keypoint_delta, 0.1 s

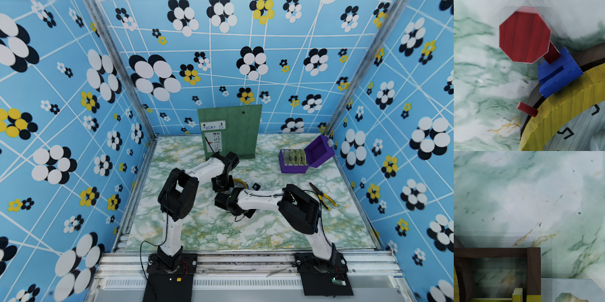R 99 868 378, 38 81 45, 76 0 -65, 15. L -33 850 441, -1 100 -1, 98 1 18, 9. Camera 893, -1 77 64, 100 2 0

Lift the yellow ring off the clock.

R500500500511500490488500510 L499482498496499502514500505
